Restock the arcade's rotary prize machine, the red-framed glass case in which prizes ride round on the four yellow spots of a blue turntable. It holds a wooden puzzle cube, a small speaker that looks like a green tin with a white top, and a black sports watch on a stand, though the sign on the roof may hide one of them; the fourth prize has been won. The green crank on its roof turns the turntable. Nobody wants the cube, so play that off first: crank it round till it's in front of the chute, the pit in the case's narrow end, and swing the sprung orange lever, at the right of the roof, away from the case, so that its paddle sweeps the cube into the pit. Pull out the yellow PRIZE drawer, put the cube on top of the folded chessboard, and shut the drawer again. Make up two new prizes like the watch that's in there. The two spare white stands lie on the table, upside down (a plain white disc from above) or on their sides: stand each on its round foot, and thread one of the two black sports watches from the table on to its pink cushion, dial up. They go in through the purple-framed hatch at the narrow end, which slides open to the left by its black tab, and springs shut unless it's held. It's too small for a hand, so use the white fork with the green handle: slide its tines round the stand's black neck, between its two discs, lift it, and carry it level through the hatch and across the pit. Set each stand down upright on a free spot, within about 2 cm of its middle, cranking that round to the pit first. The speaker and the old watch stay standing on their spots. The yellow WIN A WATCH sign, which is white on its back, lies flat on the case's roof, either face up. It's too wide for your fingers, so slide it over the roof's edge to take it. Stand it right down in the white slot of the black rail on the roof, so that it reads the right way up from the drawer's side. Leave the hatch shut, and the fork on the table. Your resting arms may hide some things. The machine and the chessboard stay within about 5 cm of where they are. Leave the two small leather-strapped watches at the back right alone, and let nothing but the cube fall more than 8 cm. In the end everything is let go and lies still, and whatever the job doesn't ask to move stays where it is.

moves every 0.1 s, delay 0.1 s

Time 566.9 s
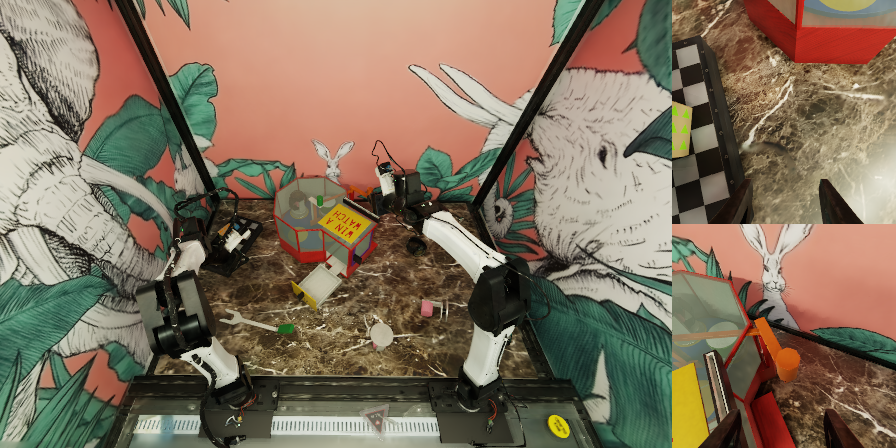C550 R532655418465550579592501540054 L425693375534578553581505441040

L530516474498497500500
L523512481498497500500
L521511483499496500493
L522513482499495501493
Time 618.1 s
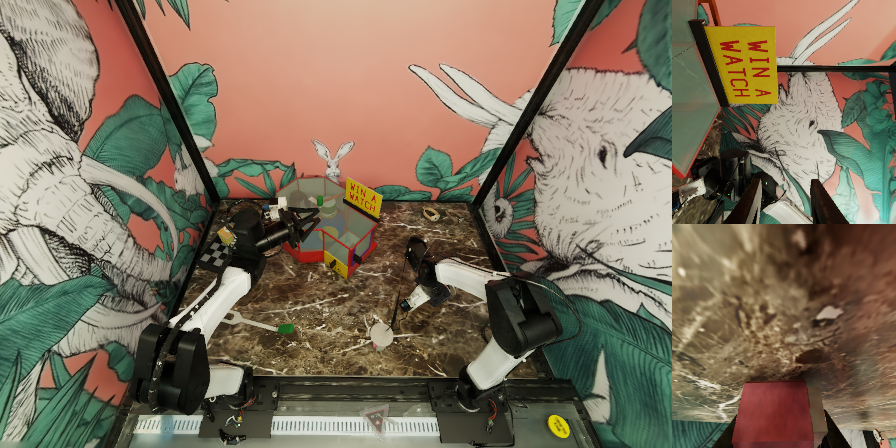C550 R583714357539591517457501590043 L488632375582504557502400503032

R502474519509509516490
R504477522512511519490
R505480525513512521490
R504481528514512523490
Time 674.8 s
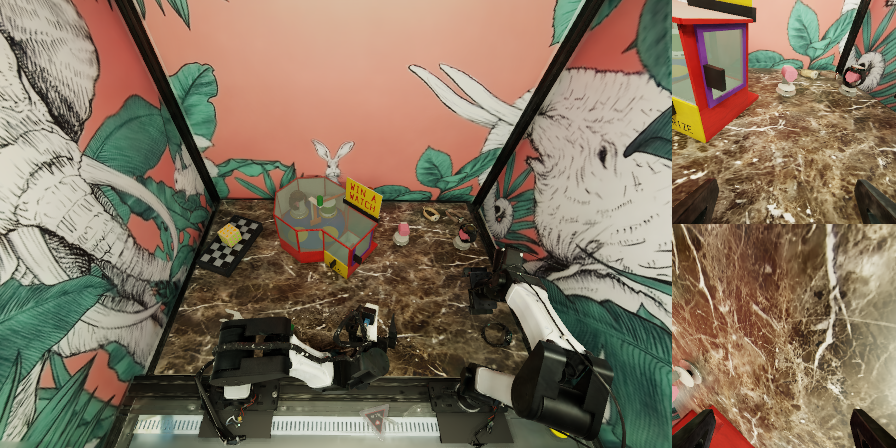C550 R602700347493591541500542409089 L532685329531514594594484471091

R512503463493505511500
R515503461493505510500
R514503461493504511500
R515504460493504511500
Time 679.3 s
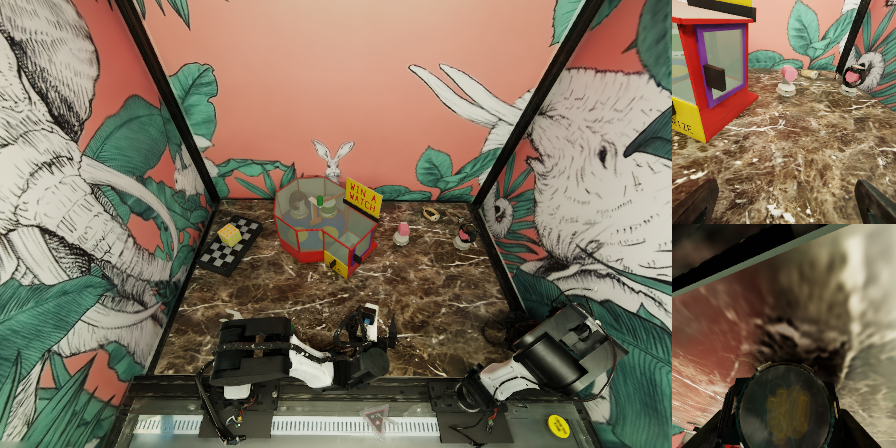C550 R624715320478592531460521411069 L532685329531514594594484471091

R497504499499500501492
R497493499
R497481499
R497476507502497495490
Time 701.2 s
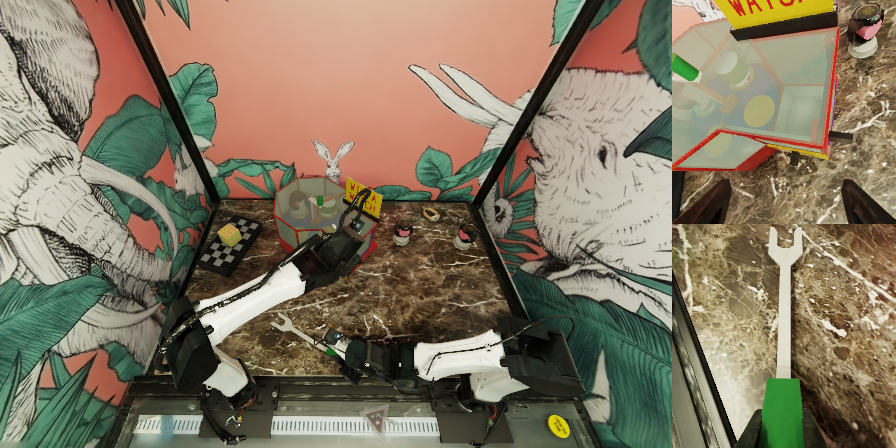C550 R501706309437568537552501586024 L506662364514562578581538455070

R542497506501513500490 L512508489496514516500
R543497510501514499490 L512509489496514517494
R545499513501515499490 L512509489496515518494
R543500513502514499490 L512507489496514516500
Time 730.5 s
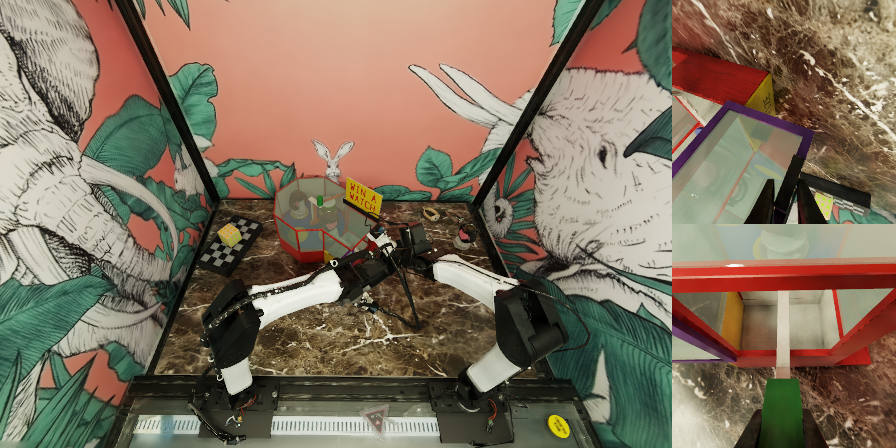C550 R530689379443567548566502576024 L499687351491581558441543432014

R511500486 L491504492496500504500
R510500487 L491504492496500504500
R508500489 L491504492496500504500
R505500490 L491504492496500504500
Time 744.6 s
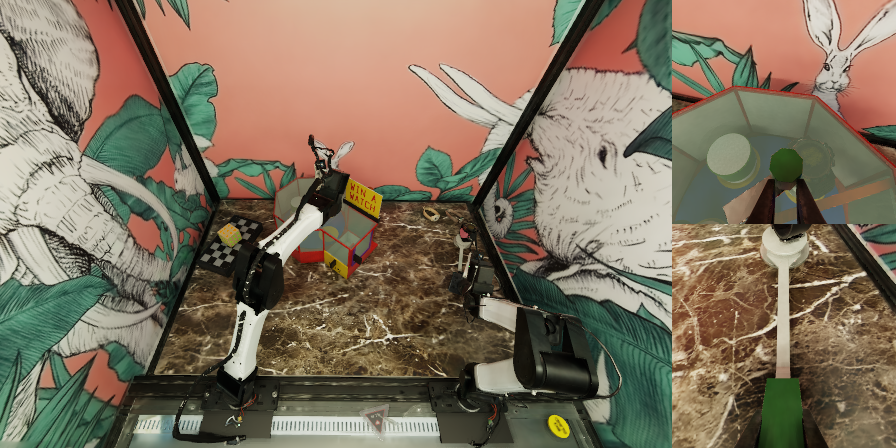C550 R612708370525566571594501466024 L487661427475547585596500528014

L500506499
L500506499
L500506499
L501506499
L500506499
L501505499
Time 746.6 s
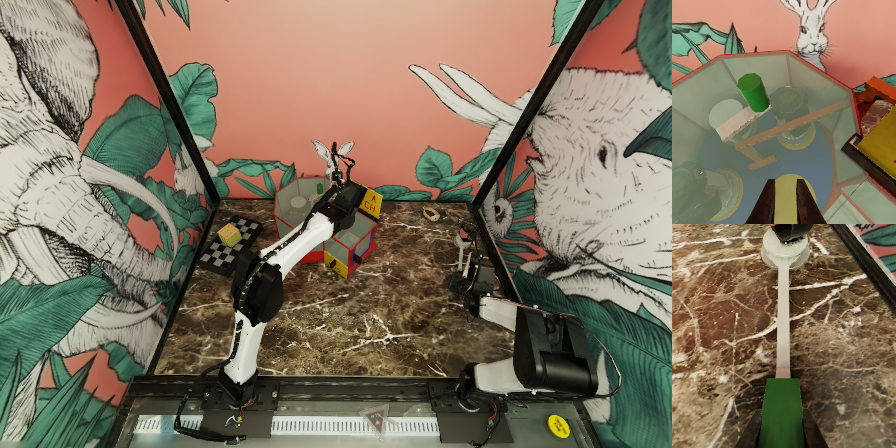C550 R612708370525566571594501466024 L501663407479554581597519513014

L525478467498512514500
L526475468498513514505
L527473469499514514505
L523474474500512513500
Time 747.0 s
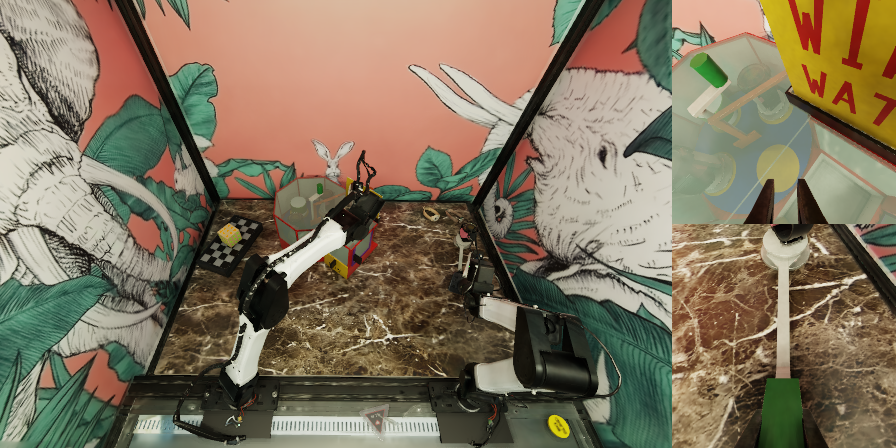C550 R612708370525566571594501466024 L510662398484556581596529499017

L524480472499514515500
L525485471497515518500
R500496498 L525490471496517520500
R500492497499500500490 L526493472495519521500
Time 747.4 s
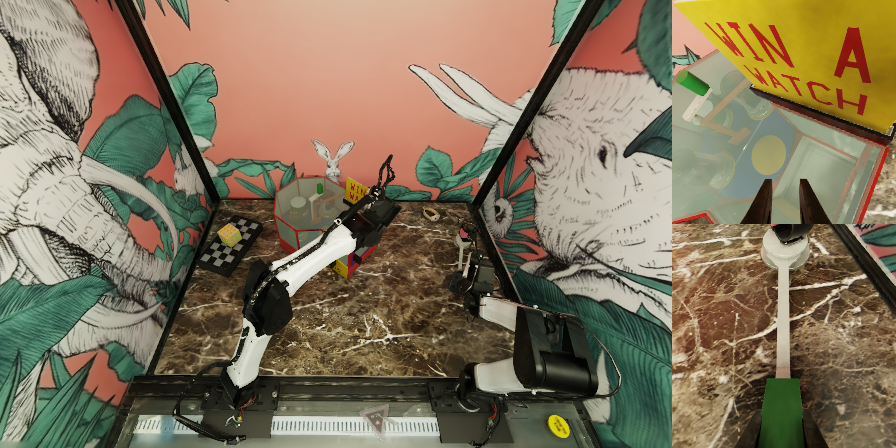C550 R612708371525566571594501466024 L519658389490557582590540483018

R500487497 L520502475494519523505
R499482496500500500490 L516506478493520524505
R498480497502499499490 L512508480493520523505
R498477499504499499490 L511507481493521522500
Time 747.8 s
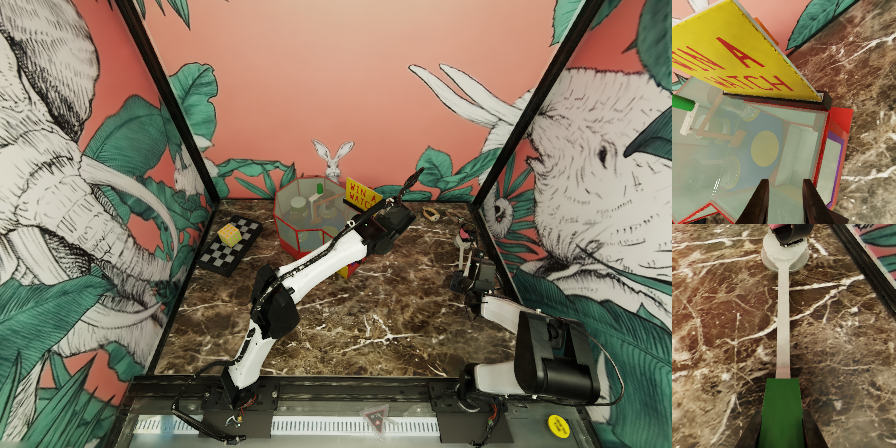C550 R612706369524568569594501466024 L524660382493560579576555465023

R495475502505495499490 L510507482493522522500
R492472503507492500490 L509507482493522522500
R486474501507486500490 L508508483492522521500
R482476497507481500490 L507508484492522521500
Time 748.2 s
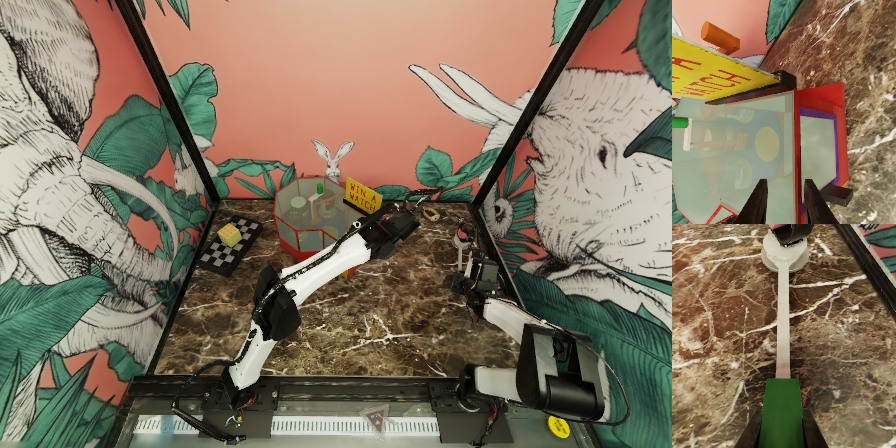C550 R609701368518567572597502474024 L525663376496566575552566446024

R478481490506477500490 L506509485492523521505
R475486484505474501490 L505509485492523521505
R471492479503471501490 L504510486492523521505
R469495476503469501490 L502512486492523522500
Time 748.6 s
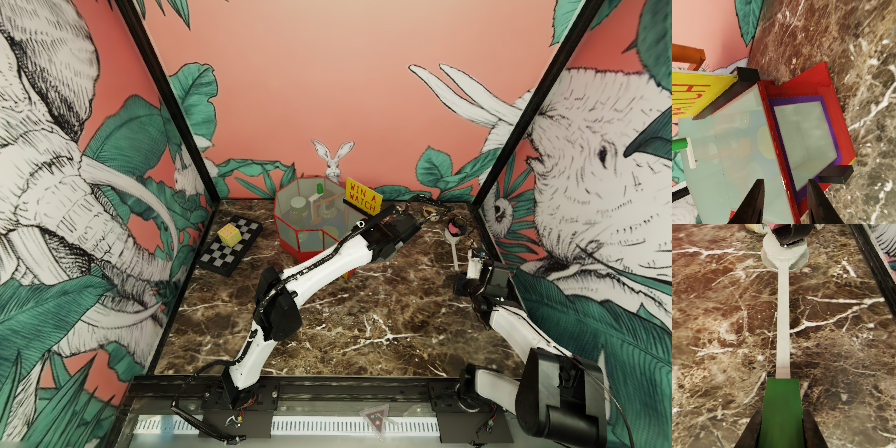C550 R604697365504564576600503492024 L525666373497570571531568434029

R467496476503468502490 L501513486492523522500
R466495476503467502490 L500514486492523522500
R465494476504467502490 L499515486491523522500
R463493475504466503490 L497517486491523523500
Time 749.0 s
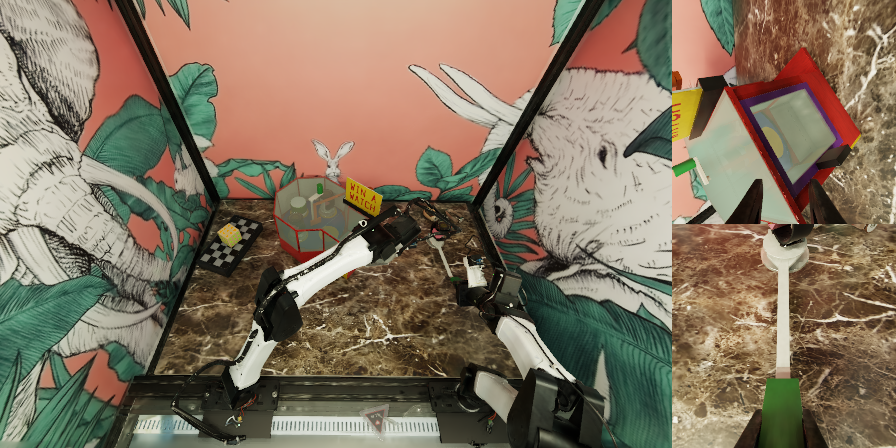C550 R598696359485564575599503517024 L523668371497574567505567426030

R463492474504466503490 L496518486491523523500
R462491474504466504490 L496519486491523523500
R463488475505466504490 L496518487491523523500
R466484478506469505490 L496516488491521521500
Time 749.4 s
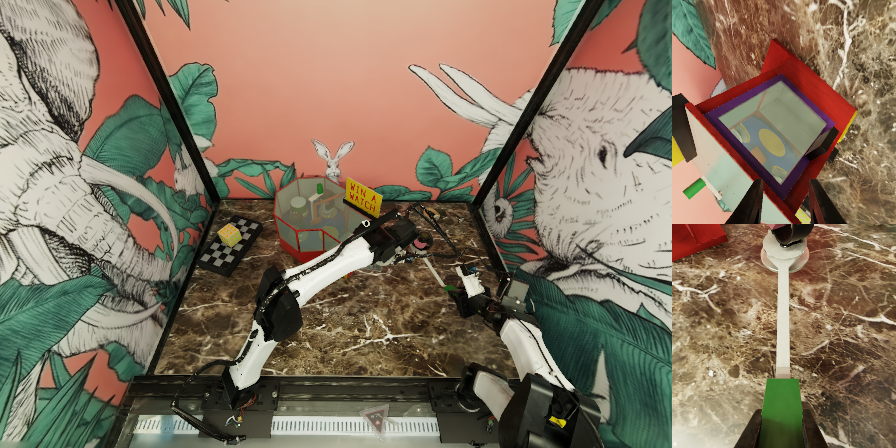C550 R591697352467566568591502542024 L520672368494578562477560423030

R469483482506473506490 L497514489492518518500
R471486483505476507490 L497513489493516516500
R472488484504479508490 L498512490494514514500
R474488485503481509490 L498511490494512513500
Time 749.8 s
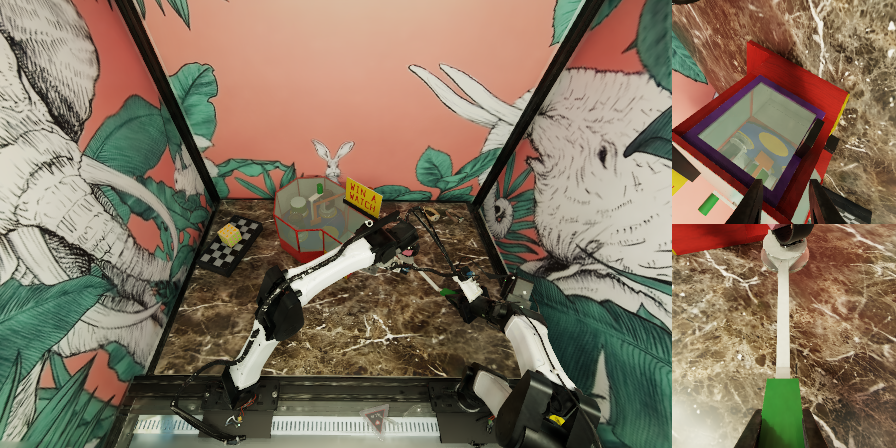C550 R586695349455565561579499561024 L518675367492580559458550425030

R475487486503483509490 L498510491494511512500
R477486488503486510490 L499509491495510510500
R477486488503486510490 L499509492495510510500
R477486488503485511490 L499510491495511510500
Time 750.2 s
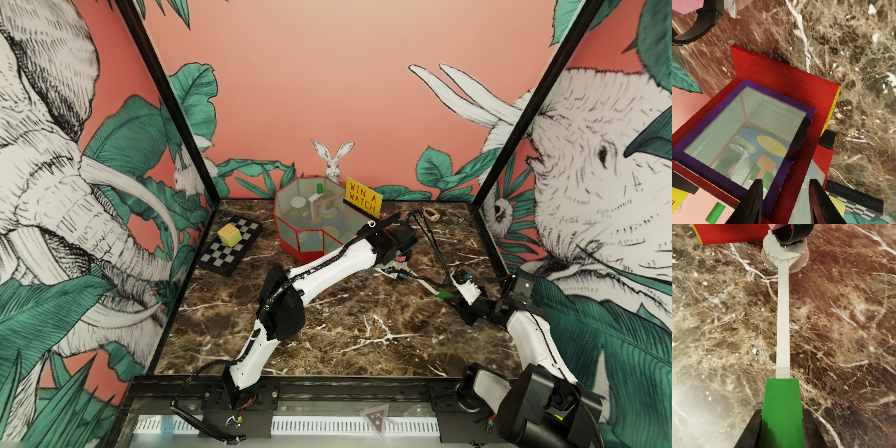C550 R584694347450565557572496569024 L517676366490582557449545427030

R478486489502486511490 L499510491495510510500
R479486490502489512490 L500509491496508508500
R480487491502492512490 L501505493497505505500
R480487492501494513490 L501505493497504504500
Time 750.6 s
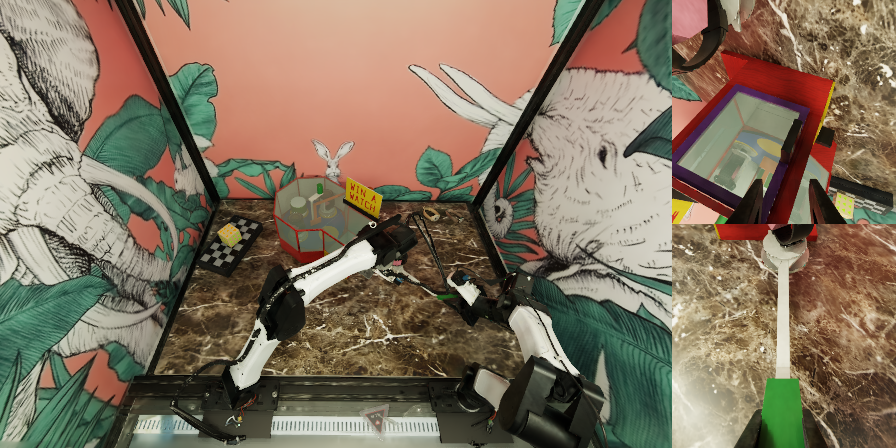C550 R583694346447566553567495574024 L516678366489582556443541428030

R481487492501496513490 L501504493497503504500
R482487493500496513490 L501504494497503504500
R483488493500496513490 L502503495498503503500
R485489495501497511490 L502500497
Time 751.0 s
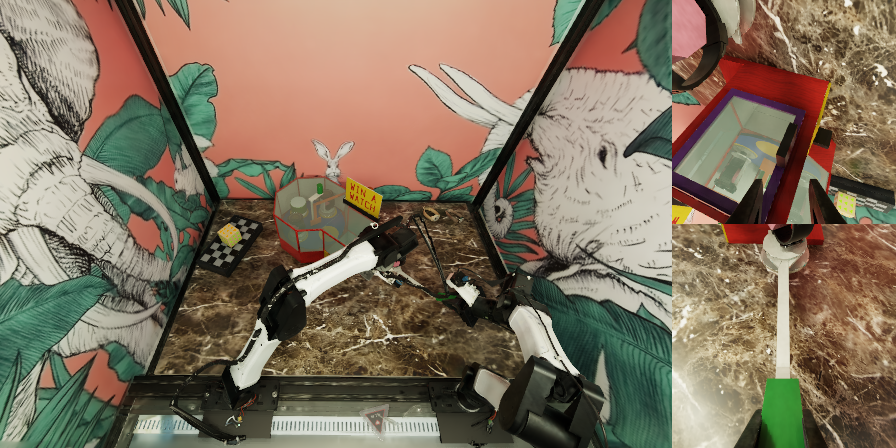C550 R581693345443564552566498575024 L516679364487583554441537429030

R489490497502498509490 L501497499
R492493499502499506490 L501496500
R495495500502499504490 L500496501
R497497500 L500496501
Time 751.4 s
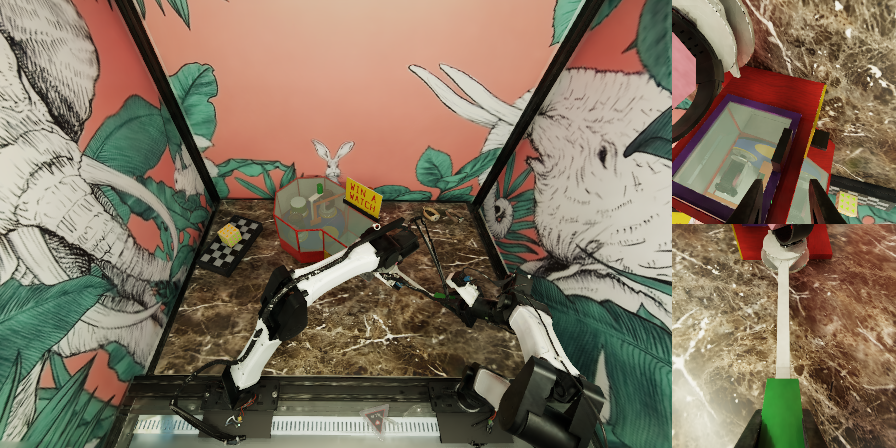C550 R578690345438559552564501576024 L517679364487583554439537429030

L500497501
L500497500
L500497500
R501502499 L500497500
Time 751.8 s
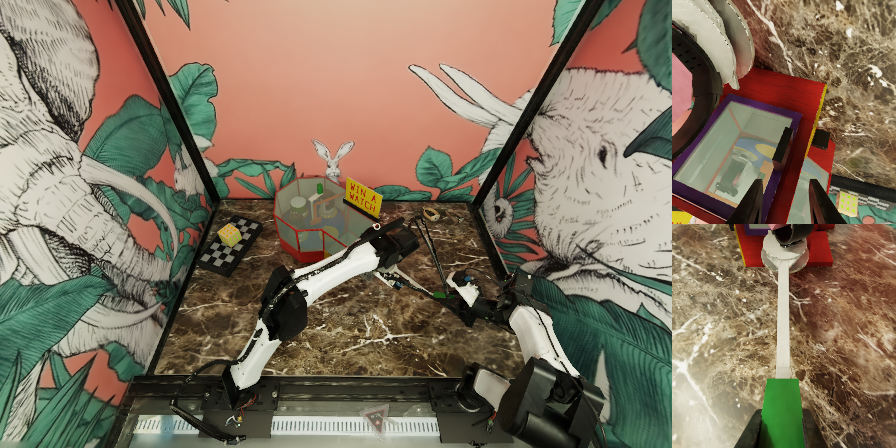C550 R578690345437558552564501577024 L517679364487583554440537429030

R501502499 L500497501
R501502500 L500498500
R500502499 L500498500
R500502499 L500498500
R500502499 L500498500
R500502499
R500502499
R500502499
L499507509502500499500
L499516518503500498500
L496521520
L494521519501500500500
L494515516
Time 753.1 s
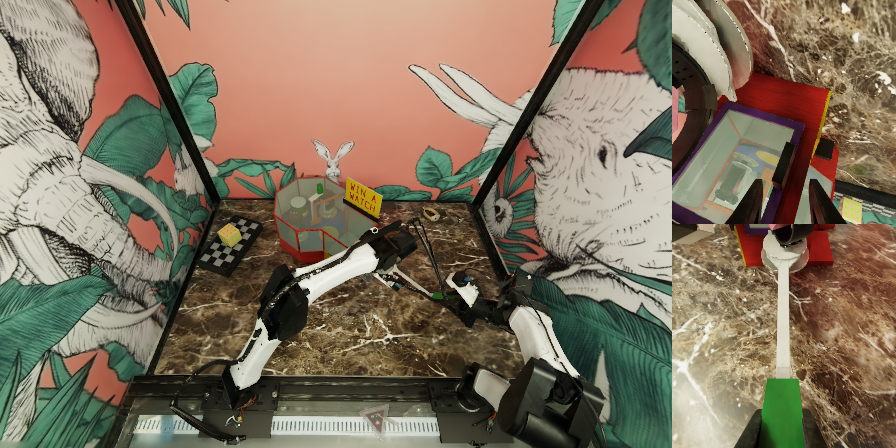C550 R578690344437558552564501577024 L516685368488582555439538430030

L495512511
L497510506
L497507504
L497502504
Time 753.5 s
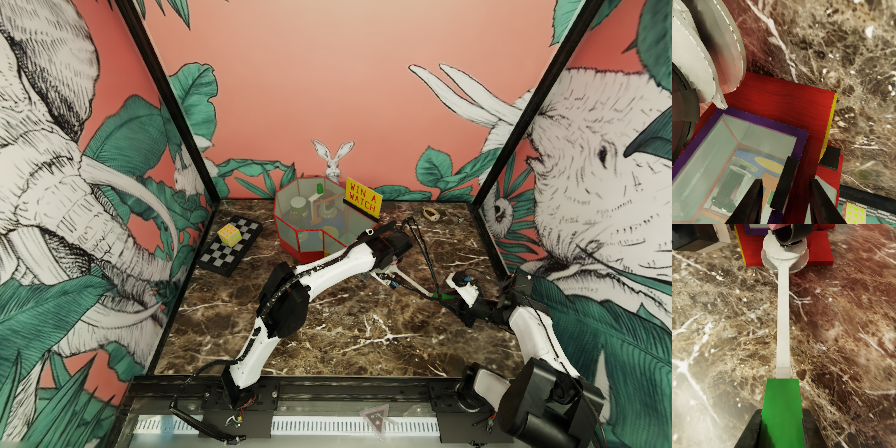C550 R578690344437558552564501577024 L516687369488582556439538431030

L496502503
L496503503499499500481
L495503503499498501481
L496502502499499501489
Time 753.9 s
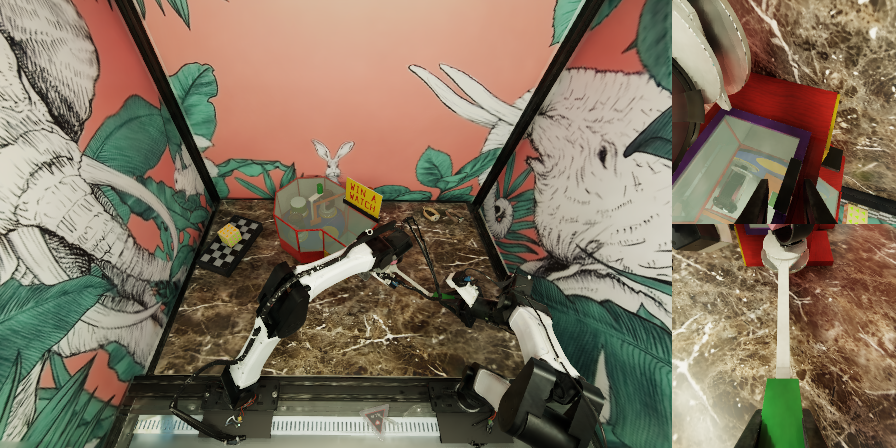C550 R578690345437558552564501577024 L516687370489582556439539431014

L496502501
L497502501
L497502501
L492502495500499500500
L487501488501498499500
L480502481
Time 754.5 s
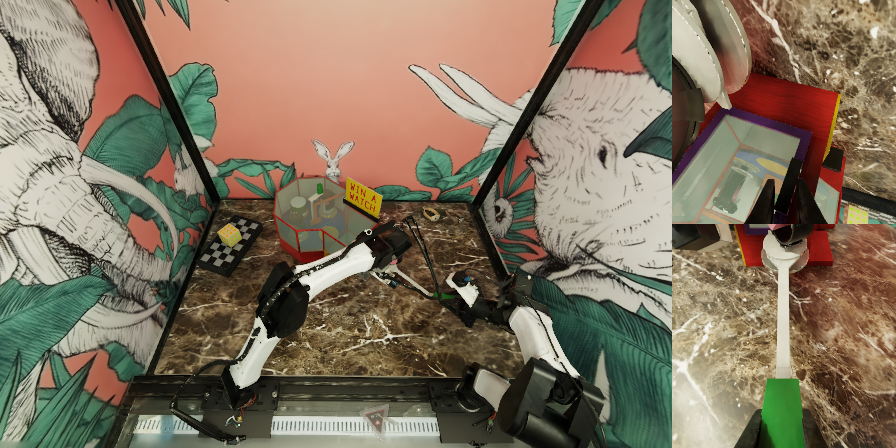C550 R578690345437558552564501577024 L515687369490582556439539431014

L477502476
L475502475501497501500
L474502474501497502500
L474502474500497502500
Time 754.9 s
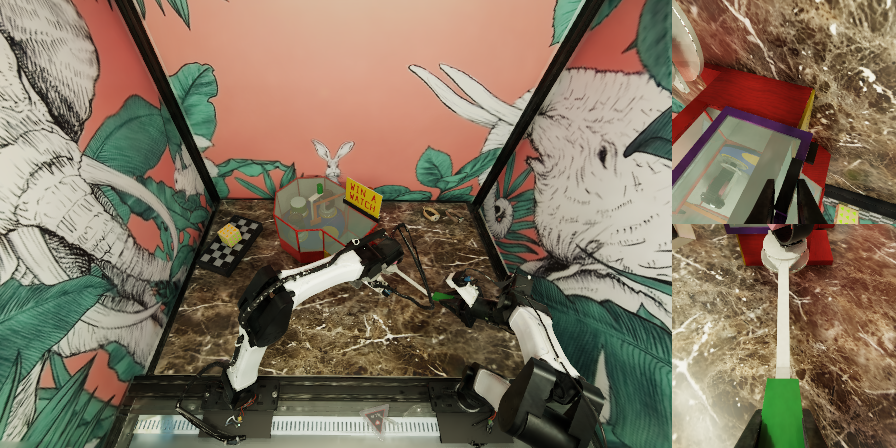C550 R578690345437558552564501576024 L509687361492583556439540432014

L473502473500497503500
L475502476500497503500
L476502478500497503500
L479502481500496503500
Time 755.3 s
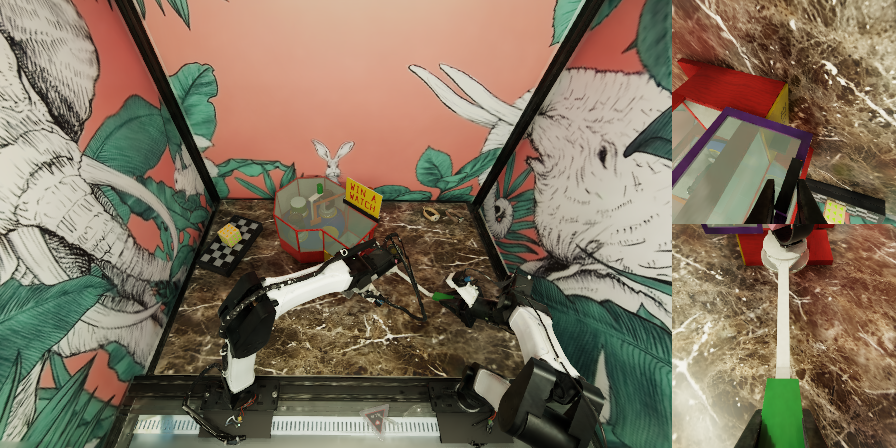C550 R578690345437558552564501576024 L503687354492583556439540432014

L480502483500496503500
L481502484501496503500
L481502483501496504500
L481502483501496504500
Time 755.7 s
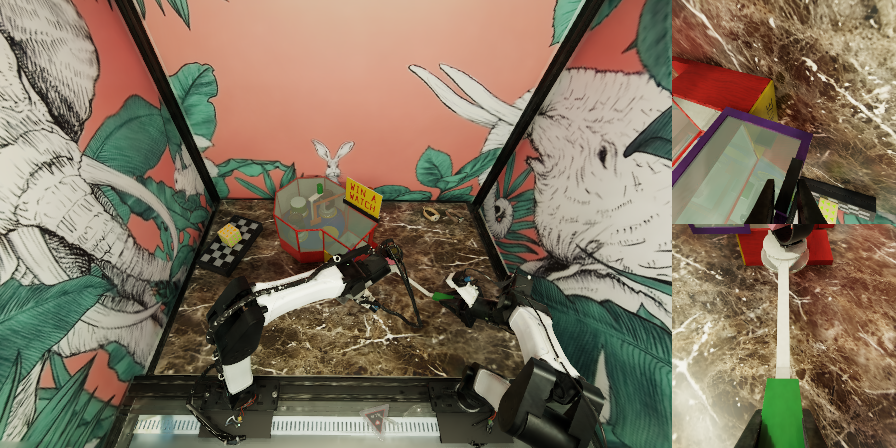C550 R578690345437558552564501576024 L500687351493583555439540432014

L481502484501497504500
R491500503500501500490 L483502486500497504500
R483499506500503500490 L482502487499497505507
R484499506 L483502487498497507500
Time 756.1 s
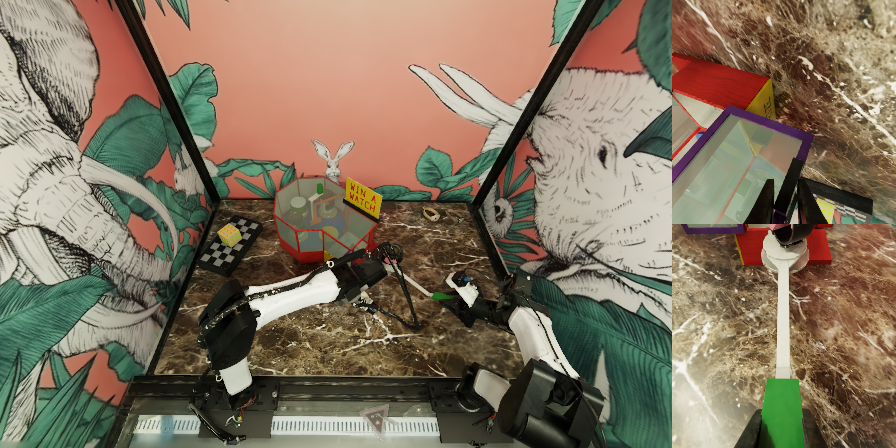C550 R575691344438559552565501576024 L500687350494582557440543432015

R488497509501503501490 L483502487498497507500
R492498513501504500490 L484502487498497507500
R496499512501503499490 L483502487498497507500
R494498512 L485502489498497507500
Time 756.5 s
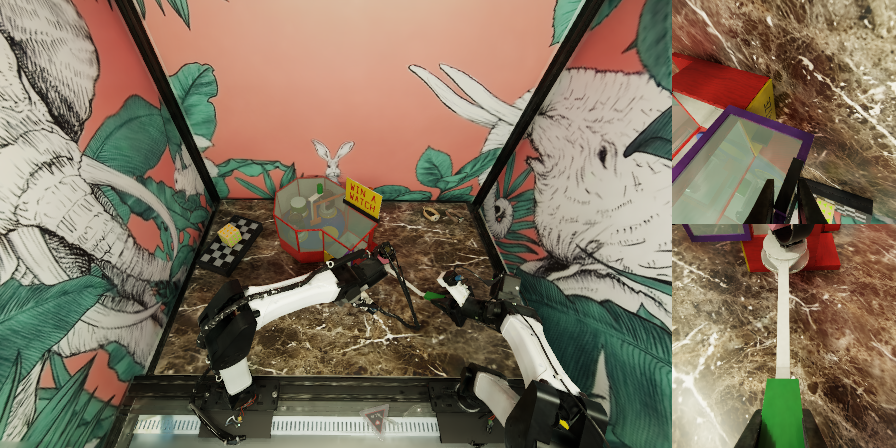C550 R570691345437558551565503576024 L500687350495582557440543432015

R497497513503502499490 L486502491498497507500
R496497514503502499490 L487502493498497507500
R495497512503501499490 L488502495498497507500
R495498511503501498490 L490502496498498507500
